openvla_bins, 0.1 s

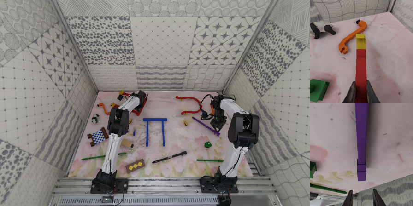R 435 179 908, 23 78 58, 70 -55 45, 30. L -251 38 1032, -79 15 59, 32 -73 61, 16. Camera 881, 0 -64 -77

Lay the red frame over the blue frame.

128 128 128 128 128 128 87 132 132 124 126 134 132 0
